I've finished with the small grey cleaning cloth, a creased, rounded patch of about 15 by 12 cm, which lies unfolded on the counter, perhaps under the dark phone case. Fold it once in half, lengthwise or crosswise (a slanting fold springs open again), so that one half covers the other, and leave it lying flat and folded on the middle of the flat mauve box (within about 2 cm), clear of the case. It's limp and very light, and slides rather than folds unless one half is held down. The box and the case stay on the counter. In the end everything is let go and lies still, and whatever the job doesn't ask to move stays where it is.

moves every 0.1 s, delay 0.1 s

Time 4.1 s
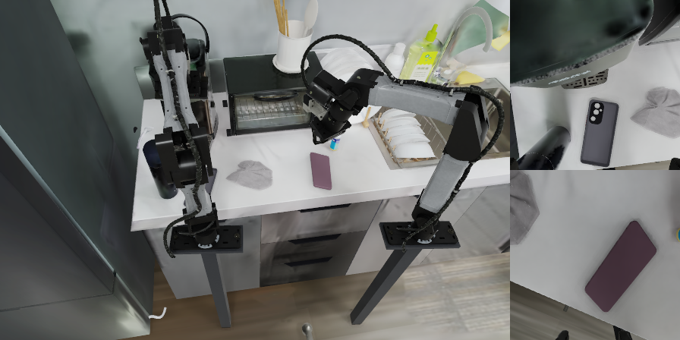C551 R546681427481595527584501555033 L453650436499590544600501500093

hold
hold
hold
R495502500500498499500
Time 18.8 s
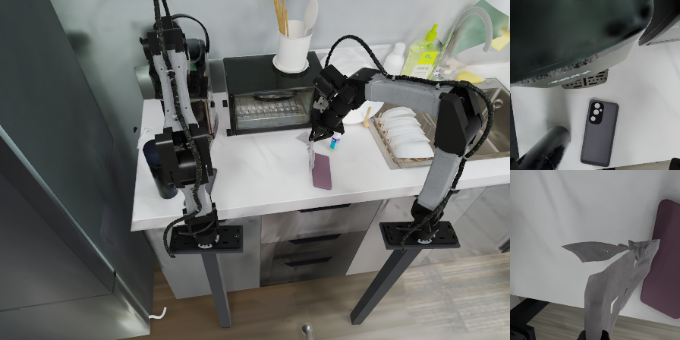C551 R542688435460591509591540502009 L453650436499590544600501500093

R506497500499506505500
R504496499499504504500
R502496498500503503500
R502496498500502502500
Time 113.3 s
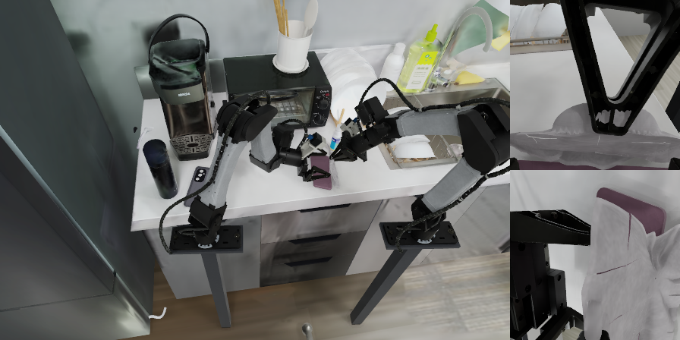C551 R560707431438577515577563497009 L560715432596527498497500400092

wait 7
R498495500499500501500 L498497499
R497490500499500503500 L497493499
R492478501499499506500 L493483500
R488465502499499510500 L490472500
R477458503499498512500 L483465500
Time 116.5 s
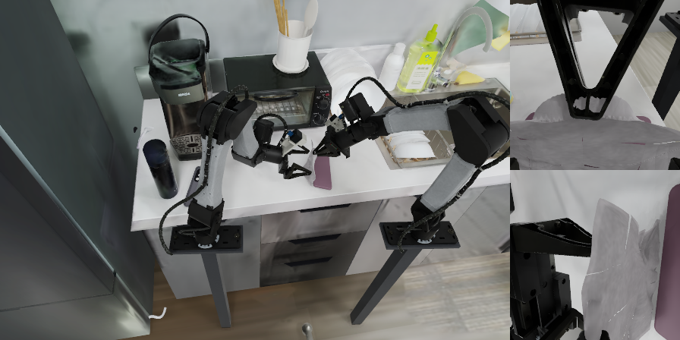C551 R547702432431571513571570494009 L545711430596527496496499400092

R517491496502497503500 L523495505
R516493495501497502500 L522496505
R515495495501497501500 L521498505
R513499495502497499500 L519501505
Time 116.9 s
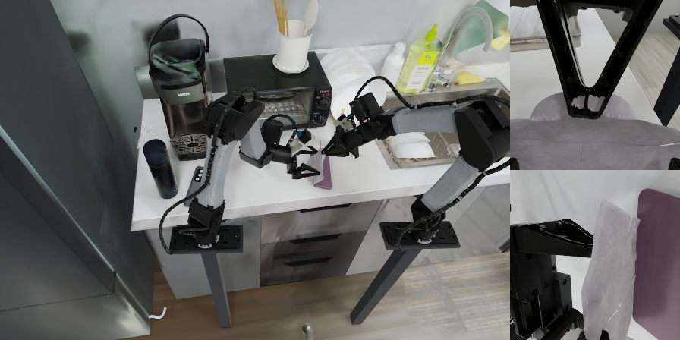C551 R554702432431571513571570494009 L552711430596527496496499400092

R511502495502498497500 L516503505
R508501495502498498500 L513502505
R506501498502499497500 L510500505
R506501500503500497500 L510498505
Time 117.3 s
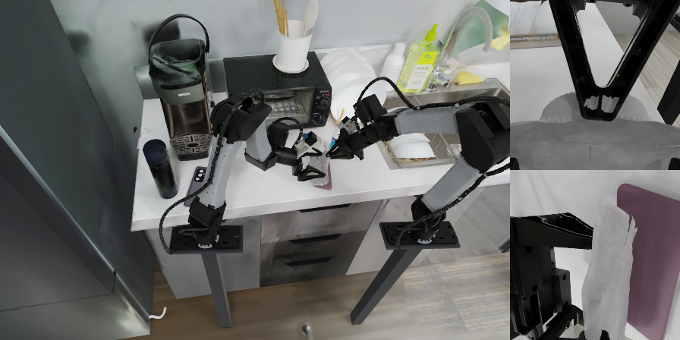C551 R557704431434574512574567495009 L556714431596528496497498400092

R506501500503500497500 L510498504
R507502500503500497500 L510499503
R505500500502500498500 L507498503
R504498501502500498500 L507498503
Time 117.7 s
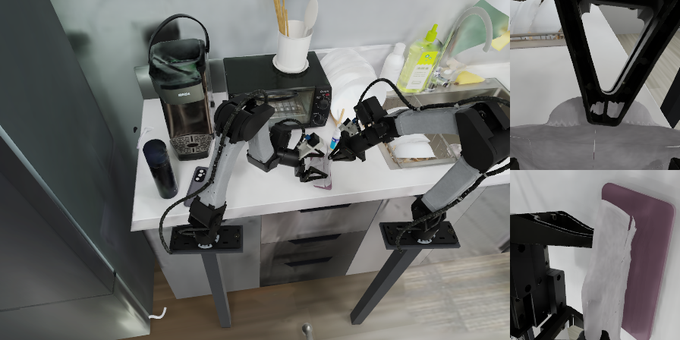C551 R559707431436576512576564495009 L558715431596528497497498400092

R503498501503500498500 L507498504
R503498501 L507497504
R501497501 L505496503
R500496501 L504495503
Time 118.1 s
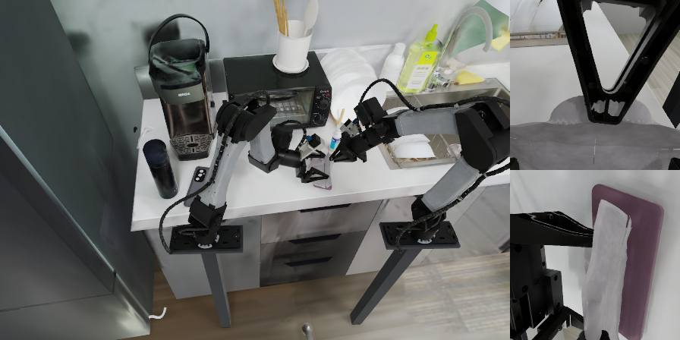C551 R561708431438578513578562496009 L559716431596528497497498400092

R499494501 L504495503
R499494501 L504495502
R499494501 L504495502
R499495501 L503496502
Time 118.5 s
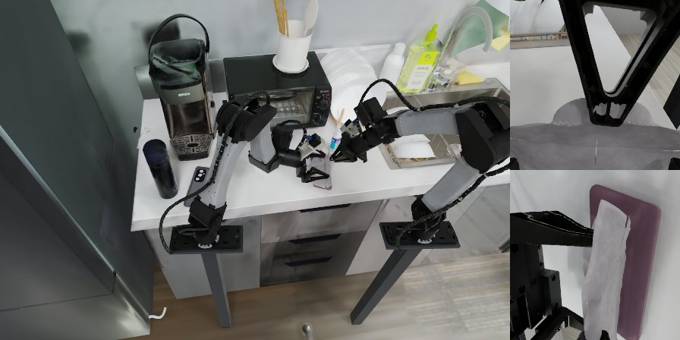C551 R561708431439578514578562496009 L559716431596528497497499400092

R499496501 L502497501
R499498500 L501498501
hold
hold
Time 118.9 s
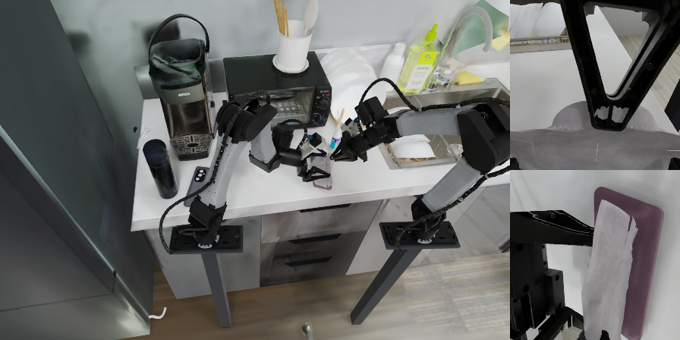C551 R561707431438577514578563497009 L560715432596527497497500400092

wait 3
L497499500
L495498500
L489496500
L483494499
L474490498
L466485499
L460480499
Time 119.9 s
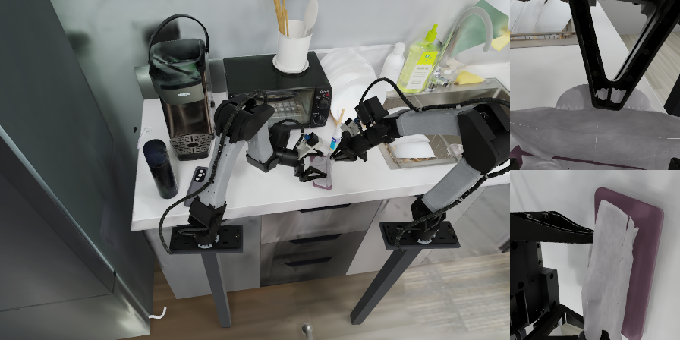C551 R561707431438577515578563497009 L556715432596528499499499400092

L457479496
L465484493500504500500
L464486490499504500500
L462488487498505500500
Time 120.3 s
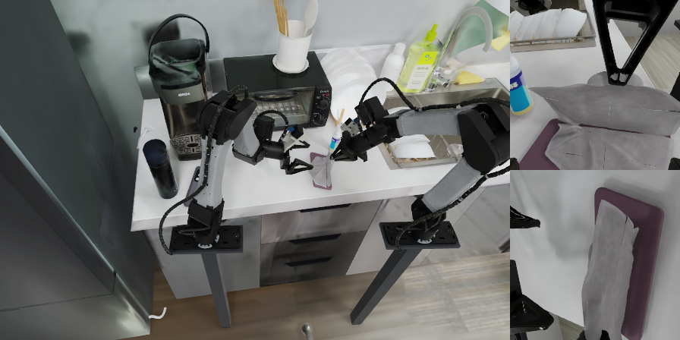C551 R561707431438577515578563497009 L545708435596527501501502400092

L457488487497504500500
L459487487498504500500
L465489484497505500500
L471493482497506500500
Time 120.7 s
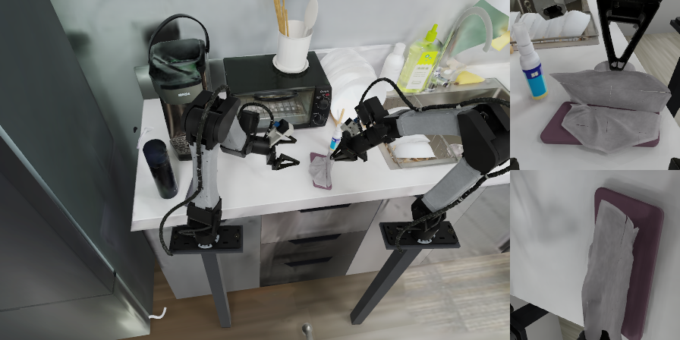C551 R561707431438577515578563497009 L533703436596527503502503400092

L476495482496506499500
L480495484496505499500
L484492487497504498500
L487490490499504497500
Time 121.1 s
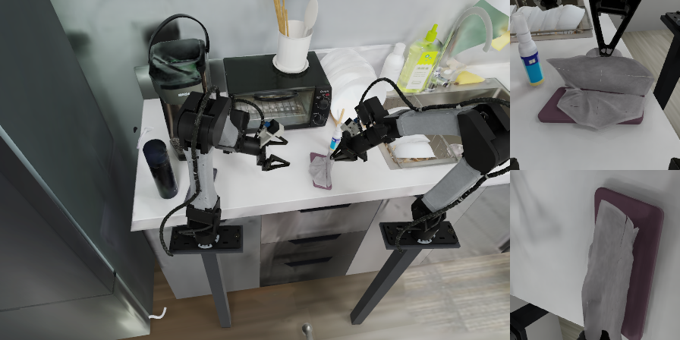C551 R561707431438577515578563497009 L526703433596529500500500400092

L489489491499503497500
L489489492499503497500
L489488492499503497500
L489488493500503497500
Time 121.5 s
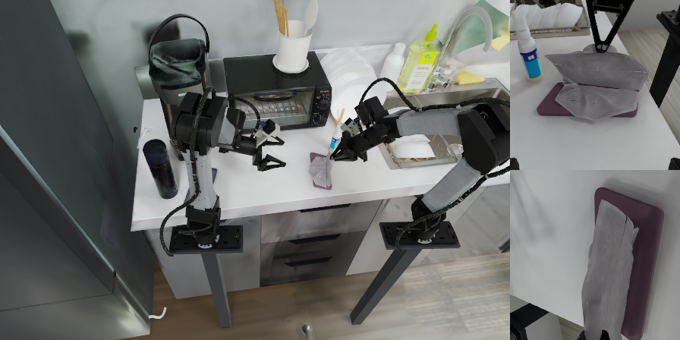C551 R561707431438577515578563497009 L523702433596529499499500400092

L492489493499503497500
L494491492499503496500
L496491492499502496500
L497491493499502496500
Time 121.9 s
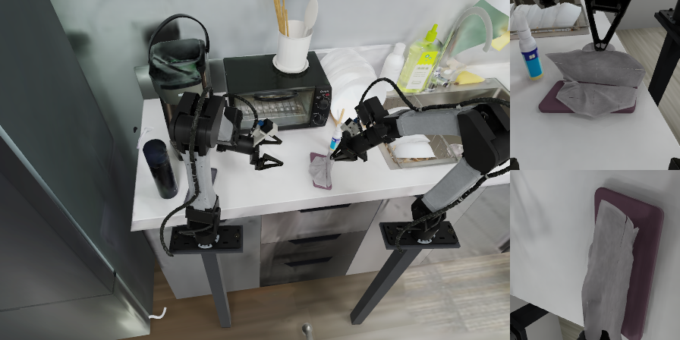C551 R561707431438577515578563497009 L521701432595530499498501400092

L497491493499502496500
L497491494499502496500
L498492495499501497500
L499495496
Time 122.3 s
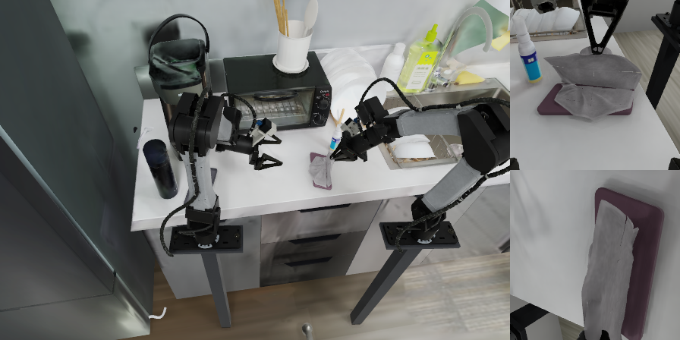C551 R561706431438577515578563497009 L521700432596528498497501400092

L500498497
L500501498
L499503498
L499503499
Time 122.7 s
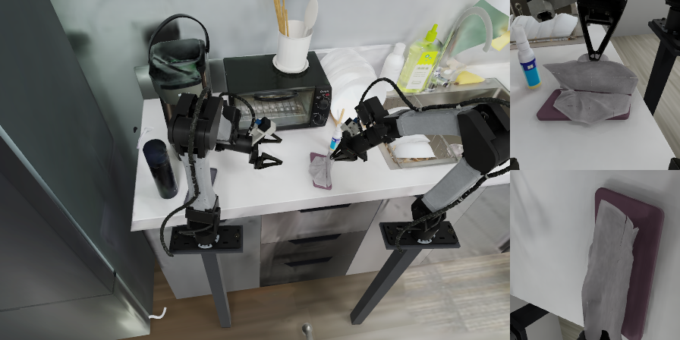C551 R561706431438577515578563497009 L521699431596526497497501400092

L499503499
hold
hold
hold
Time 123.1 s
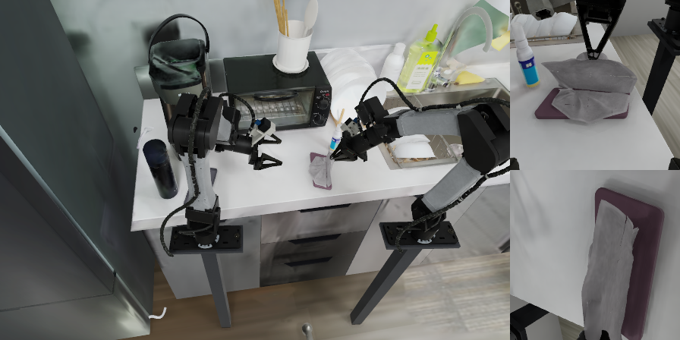C551 R561706431438577515578563497009 L520699431596526497497500400093

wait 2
R500500500500500498500
R501500500499500496500
R502500500499500489500
R502499500499500484500
R501500500499499478500
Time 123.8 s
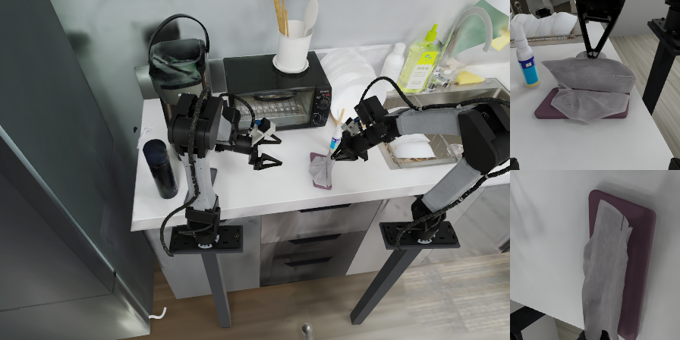C551 R561706432442580516581559497009 L520699431596526497497500400093

R505506498498500474500
R511511496496500470500
R515512495496501469500
R518511497497501468500
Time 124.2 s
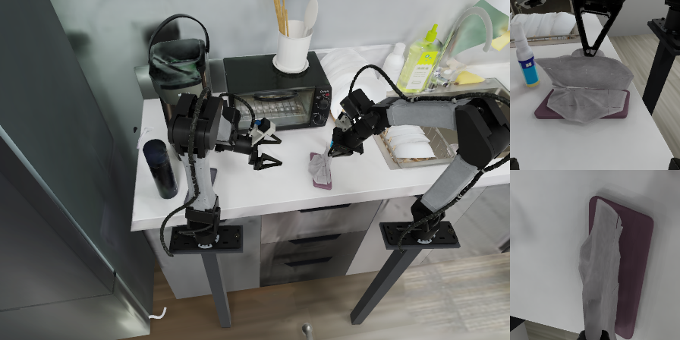C551 R559704433459590516591542500009 L520699431596526497497500400093

R520511497497501468500
R520512498497501470500
R519513498498501473500
R516514498498501479500
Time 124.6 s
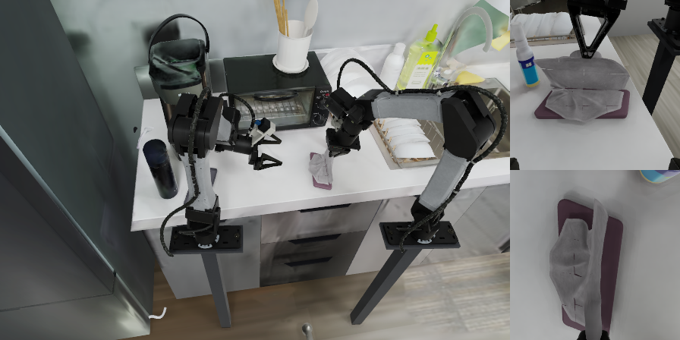C551 R561706433483597516598517500009 L520699431596526497497500400093

R512513498498501484500
R509510499498501489500
R505508499498500492500
R503507499498500494500
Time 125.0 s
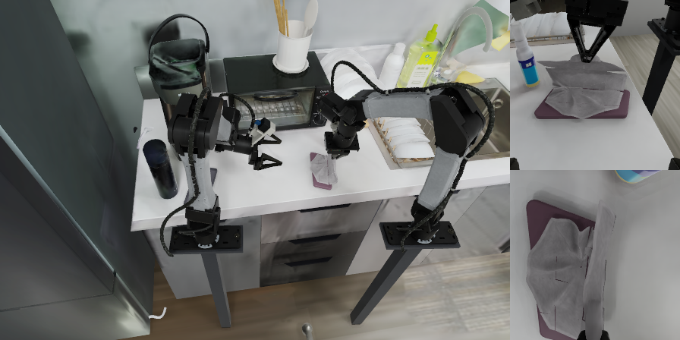C551 R564709434494599516600506499009 L520699431596526497497500400093

R502506498498500495500
R502505498498500495500
R502504498498500495500
R502504497498500495500
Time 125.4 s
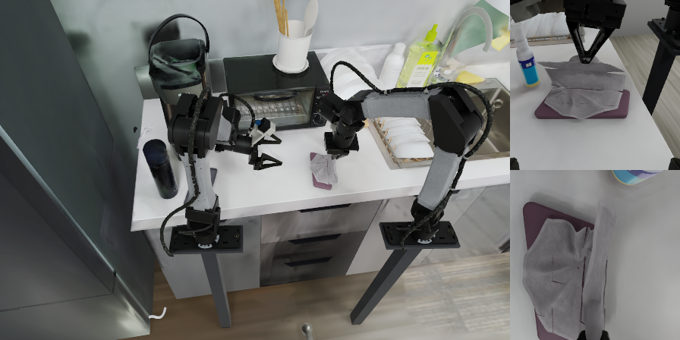C551 R564709434495599516600505499009 L520699431596526497497500400093

R502505497498500495500
R503504497498500496500
R503503498
R502500499
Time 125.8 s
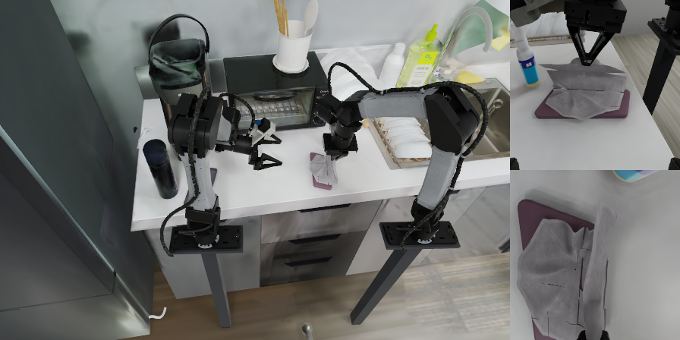C551 R564710434499599514600502499009 L520699431596526497497500400093

hold
hold
hold
hold
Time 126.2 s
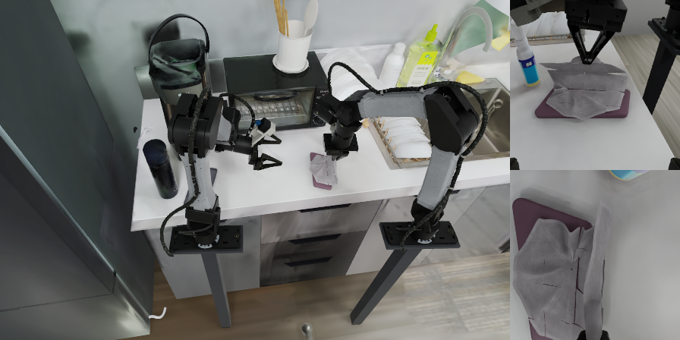C551 R564710434500599514600501499009 L520699431596527497497500400093

hold
R496501500
R493501500
R485501501
R481502501
R478505501
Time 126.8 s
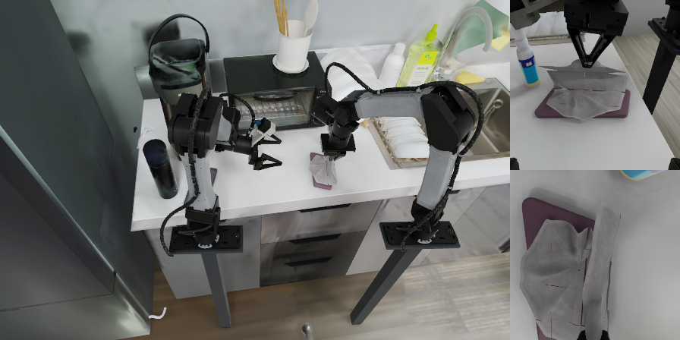C551 R561711434499599514600501500009 L520699431596527497497500400093

R479508500
R481511500
R482512501
R488508502
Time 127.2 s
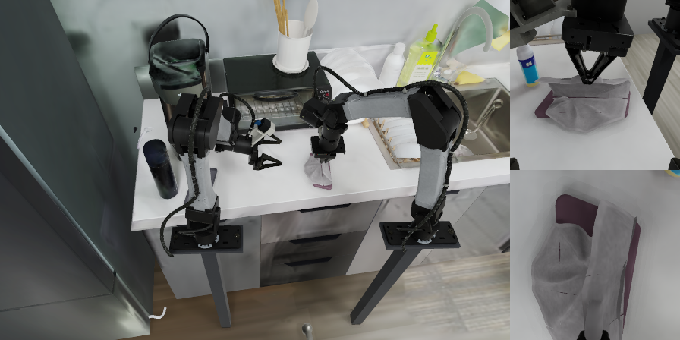C551 R555714433500599513600500500009 L520699431596527497497500400093

R489508503
R489507504
R488508504
R490509503
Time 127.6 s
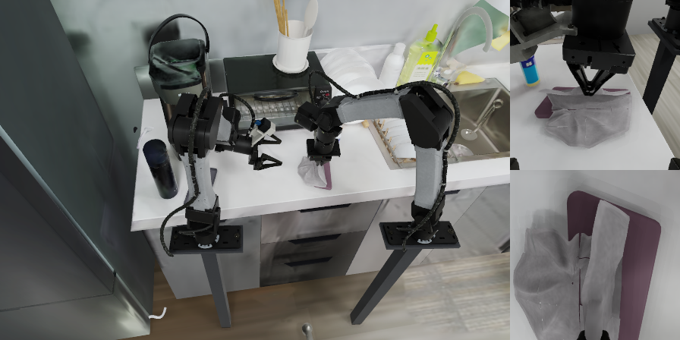C551 R552716433501599512600499499009 L520699431596527497497500400093

R492508504
R493508504
R493507503
R494507503
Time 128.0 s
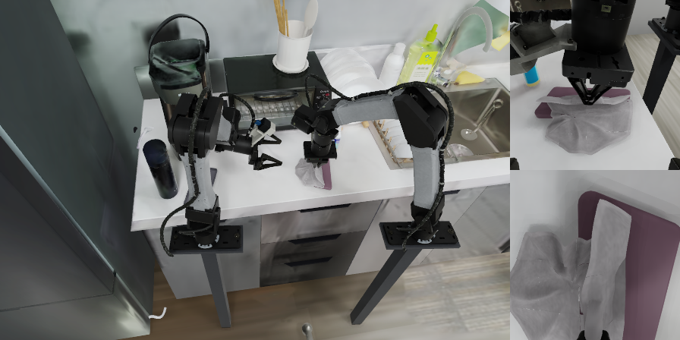C551 R550719433501599513600499499009 L520699431596527497497500400093

R494506503
R495504503
R496503502
R497501502
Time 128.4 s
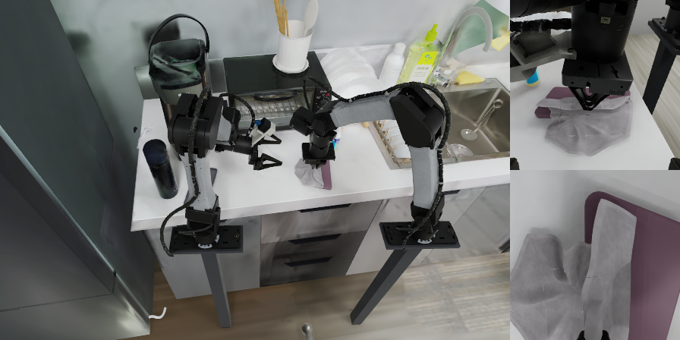C551 R549721433501599513600499499009 L520699431596527497497500400093

R498501502
R498501502
R498501502
R499501502
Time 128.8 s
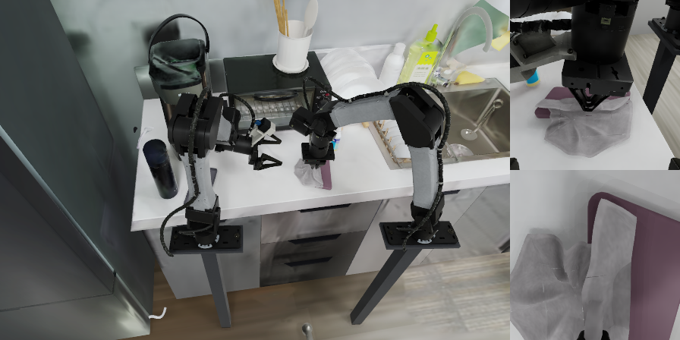C551 R548721434500599513600500499009 L520699431596527497497500400093

hold
hold
hold
hold
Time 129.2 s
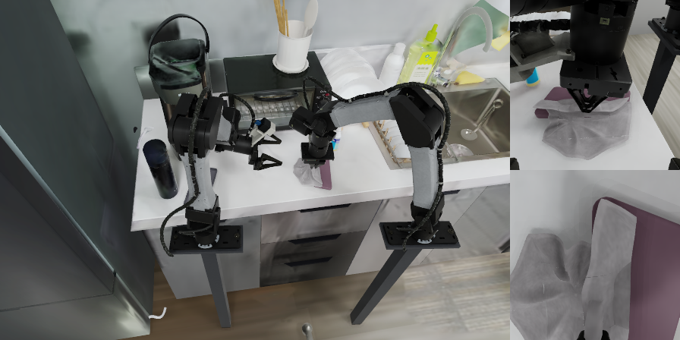C551 R548721434500599514600501499009 L520699431596527497497500400093

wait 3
R502497499
R503494499
R505485499
R507477500
R511470500
R513463501
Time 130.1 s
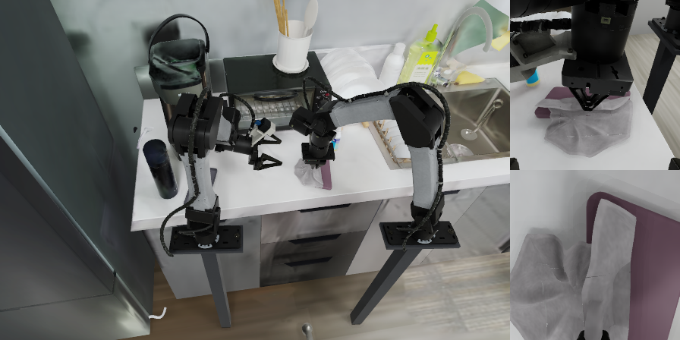C551 R549720433501599513600499499009 L520699431596527497497500400093

R517462501
R521465502
R525473501
R527481498
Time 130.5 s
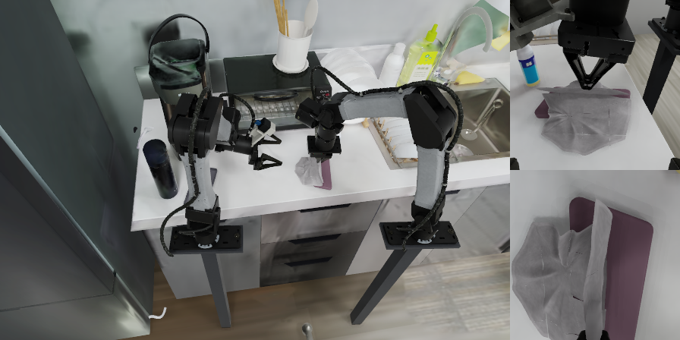C551 R553712434500599514600500498009 L520699431596527497497500400093

R523489496
R521492495
R518492496
R518491497
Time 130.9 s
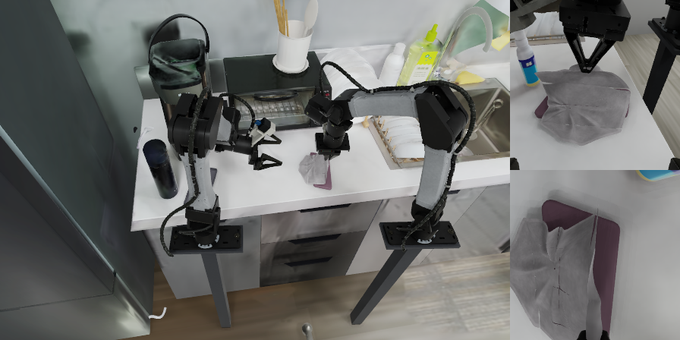C551 R559710434501599514600500498009 L520699431596527497497500400093

R513490498
R511491498
R511493497
R513493497
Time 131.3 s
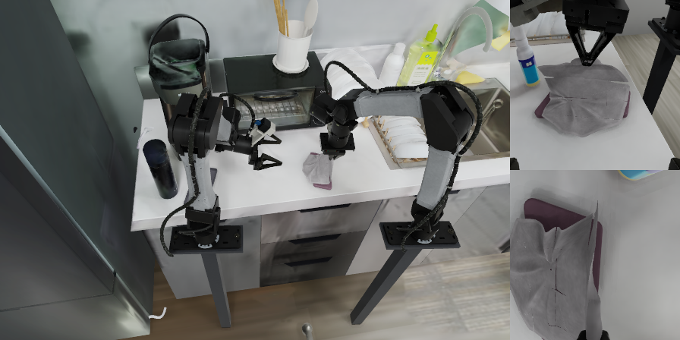C551 R562710433501599514600499498009 L520699431596527497497500400093

R510492498
R507492499501498503500
R506492498501498503500
R506493498501498502500
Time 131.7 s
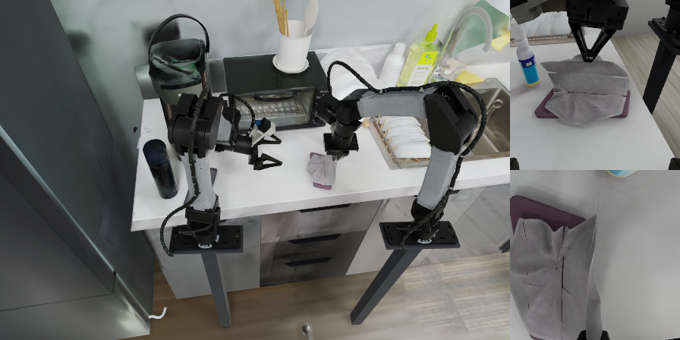C551 R565710433502599513600498498009 L520699431596527497497500400093

R504493499
R503493499501499503500
R502493500
R502493499
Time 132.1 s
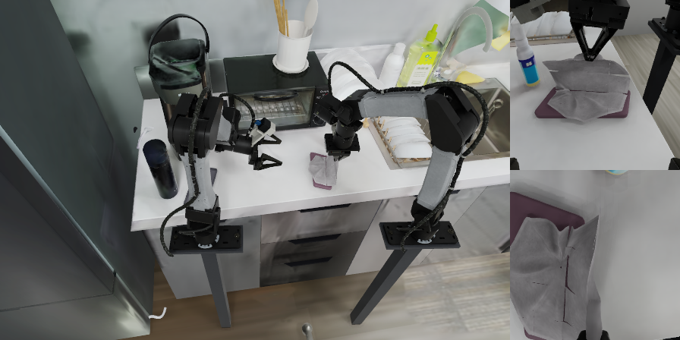C551 R566710433502599513600498499009 L520699431596527497497500400093

R502492500
R501493499
R500496499
hold
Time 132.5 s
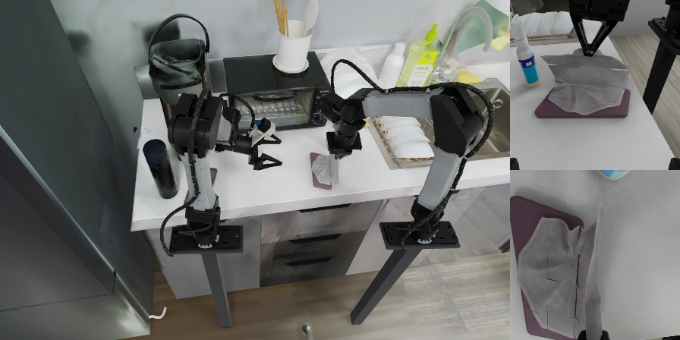C551 R566708433500599515600500499009 L520699431596527497497500400093

R500501498
hold
hold
hold
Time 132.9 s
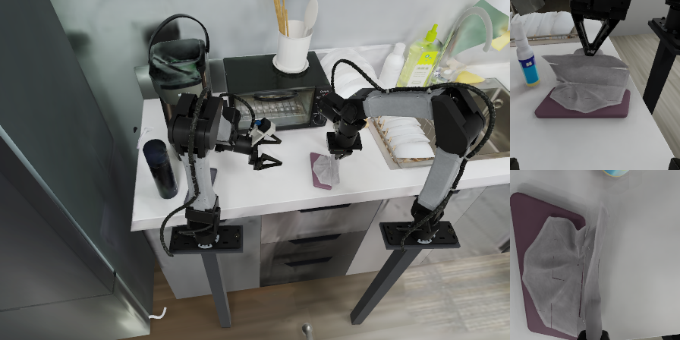C551 R566708433499599514600501500009 L520699431596527497497500400093

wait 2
L502500500502501500500
L503501500504502500500
L507503501510504501495
L510505501515507502495
L514506502521509503492
L517506502526511504492
L517506503528511504492
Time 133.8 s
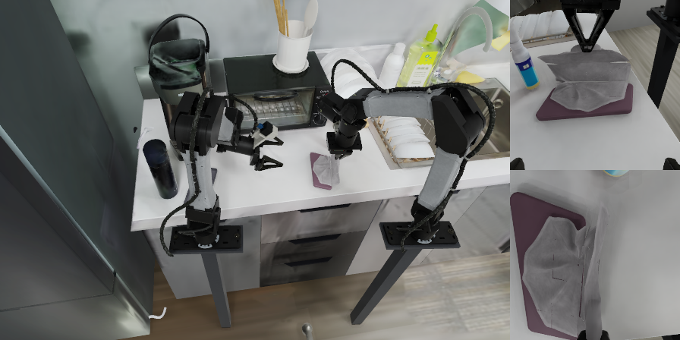C551 R566708433499599514600501500009 L522701431596529495492511401084

L517507504529511504492
L516507505529511504492
L517507505529511504492
L517506505530511504492
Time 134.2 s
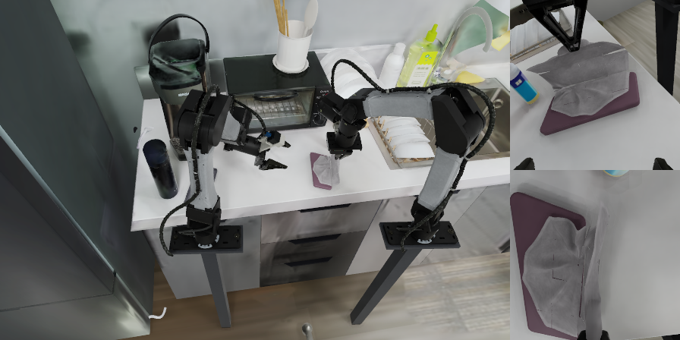C551 R566708433499599514600501500009 L527704431594534492480534408072

L517507505529511504492
L517507505529511503492
L518506506529511503492
L518506506530512504492
